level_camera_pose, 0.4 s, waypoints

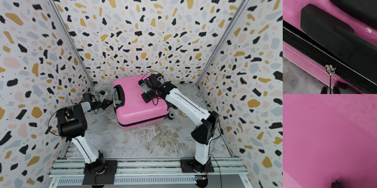R 30 568 451, -38 82 44, 75 -1 66, 0. L -247 708 502, 76 39 53, 64 -31 -70, 5. Camera 802, 1 77 64, 100 -1 0
R508642363462582544575499566000 L438677375576539553564469430005

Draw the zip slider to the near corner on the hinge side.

R508645362466585541575499566000 L433676392573538557569465436000
